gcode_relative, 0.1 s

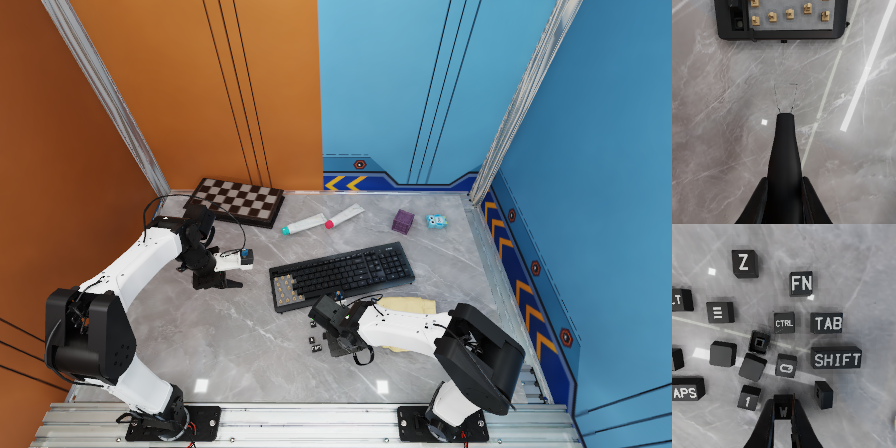R 183 -88 26, 24 4 -97, 24 -97 2, 14. L 307 238 121, 6 -17 -98, -97 -23 -2, 23. Camera -124 -59 885, 64 0 -77, 0 -100 0

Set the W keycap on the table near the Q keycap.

T1 G91 G1 X0.0 Y0.0 Z0.0 A0.0 B0.0 C0.0 S12.1
T2 G91 G1 X0.9 Y-2.8 Z0.9 A-0.4 B-0.1 C0.1 S0.0
